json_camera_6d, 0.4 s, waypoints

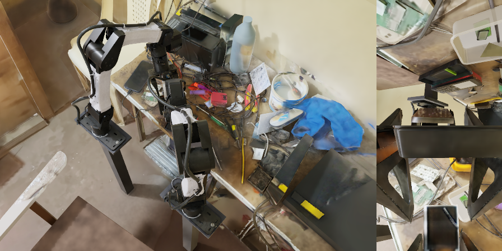R -74 -100 1348, -21 -28 94, 96 -24 15, 35. L -84 -130 1363, 16 87 47, 95 -26 16, 57. Camera 1211, 1 -50 -87
{"right": {"position": [-0.074, -0.100, 1.348], "rotation": [-0.183, -0.930, -0.318, 0.959, -0.240, 0.149], "gripper": 0.035}, "left": {"position": [-0.084, -0.130, 1.363], "rotation": [-0.261, -0.426, 0.866, 0.952, -0.260, 0.160], "gripper": 0.057}}

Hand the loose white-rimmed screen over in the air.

{"right": {"position": [-0.074, -0.100, 1.348], "rotation": [-0.183, -0.930, -0.318, 0.959, -0.240, 0.149], "gripper": 0.031}, "left": {"position": [-0.084, -0.131, 1.363], "rotation": [-0.258, -0.426, 0.867, 0.953, -0.261, 0.155], "gripper": 0.047}}
